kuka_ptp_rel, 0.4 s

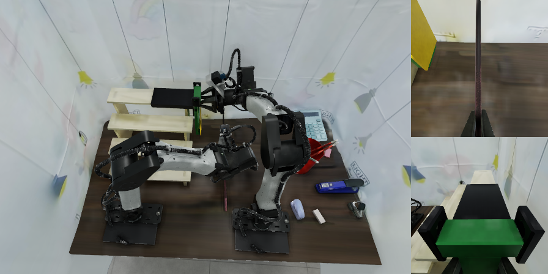R joints 12 104 73 -12 -78 -42, 364 13 229, -4 99 -15, 100 4 -2, 34. L joints -70 103 63 -25 -49 -64, 248 -89 101, 80 -1 -60, 4 -100 7, 6. Camera -166 -42 855, 51 3 -86, 6 -100 0

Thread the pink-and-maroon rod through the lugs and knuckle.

R: PTP_REL {A1 0.01, A2 -0.17, A3 -0.73, A4 2.10, A5 -0.16, A6 1.27}
R: GRIP(0.0)
L: PTP_REL {A1 -2.81, A2 3.69, A3 -9.28, A4 21.38, A5 -12.16, A6 7.82}
L: GRIP(0.0)
